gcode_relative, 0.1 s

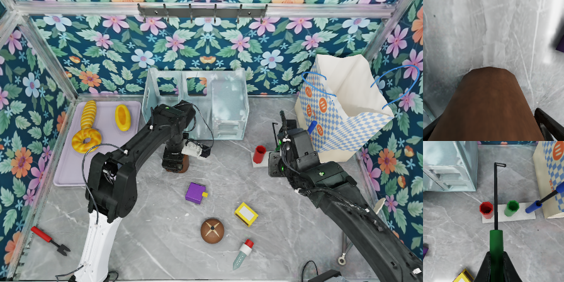R 341 -211 201, 64 0 -77, 1 -100 0, 14. L 418 107 48, -1 2 -100, -99 11 1, 91. Camera -5 -2 853, 53 -1 -85, 0 -100 1

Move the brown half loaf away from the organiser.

T1 G91 G1 X0.0 Y0.0 Z0.0 A0.0 B0.0 C0.0 S0.0
T2 G91 G1 X0.0 Y0.0 Z0.0 A0.0 B0.0 C0.0 S92.6
